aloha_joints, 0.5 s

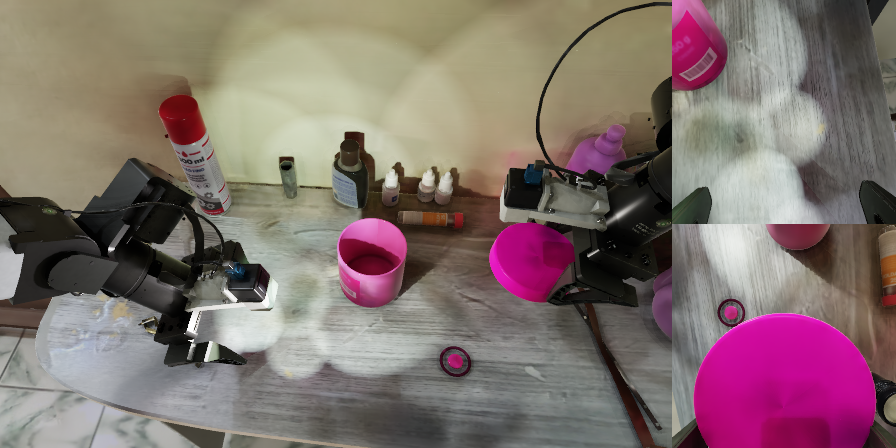R joints -14 94 77 -77 -21 -96, 279 -317 145, 2 36 -93, 99 -15 -3, 88. L joints -38 92 50 -22 30 50, 222 29 71, 0 -63 -78, -100 7 -5, 92. Camera 3 -113 595, 57 7 -82, 7 -100 -4
[-0.663, 1.602, 0.870, -0.380, 0.515, 0.866, 0.99, -0.241, 1.634, 1.346, -1.351, -0.363, -1.673, 0.95]

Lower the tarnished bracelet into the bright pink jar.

[-0.696, 1.589, 1.044, -0.773, 0.279, 1.199, 1.00, -0.263, 1.593, 1.305, -1.337, -0.366, -1.640, 0.52]
